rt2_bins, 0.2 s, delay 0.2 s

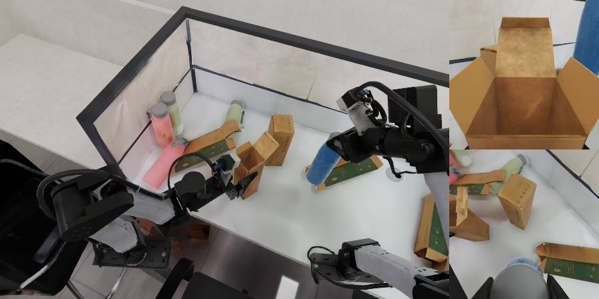R 229 -214 318, 55 38 -75, 54 -84 -2, 43. L 224 -5 167, 63 -78 -2, -78 -63 0, 62. Camera -156 34 845, 54 3 -84, 7 -100 0

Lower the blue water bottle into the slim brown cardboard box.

0 116 146 156 139 123 143 164 128 128 128 128 128 128 90
